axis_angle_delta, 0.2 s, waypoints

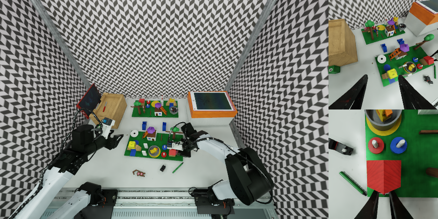R 228 -137 42, 3 40 -92, 100 -9 -1, 20. L 267 208 213, 71 -37 -59, -43 -90 5, 62. Camera -47 -54 795, 64 1 -77, 0 -100 -1

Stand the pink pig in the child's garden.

right position: 0.0 -0.1 -0.1; rotation: -1.00 -0.06 -0.03 0.4; gripper: 4.1
left position: 0.0 0.0 0.0; gripper: 6.2
